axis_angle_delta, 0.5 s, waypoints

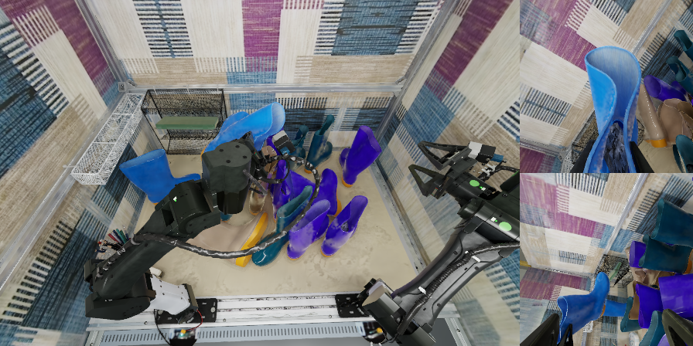R 237 -335 489, 90 44 -7, 9 -32 -94, 91. L 271 69 525, 97 -23 -11, -22 -52 -83, 28. Camera -116 62 876, 63 -2 -77, -3 -100 0

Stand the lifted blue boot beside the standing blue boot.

right position: 0.7 -1.1 -2.2; rotation: 0.71 0.66 -0.24 7.8; gripper: 9.2
left position: 1.3 10.7 3.4; rotation: -0.98 0.08 -0.20 17.9; gripper: 0.0
